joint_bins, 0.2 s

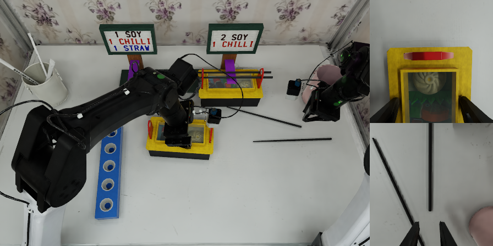R joints -16 120 97 -67 -14 -87, 398 -369 72, 8 25 -97, 95 -31 0, 24. L joints -37 125 101 -54 18 56, 344 -17 64, -2 -36 -93, -100 8 0, 80. Camera 8 -9 717, 49 0 -87, 0 -100 0

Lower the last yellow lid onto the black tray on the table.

128 128 128 128 128 128 74 129 127 135 118 129 130 245
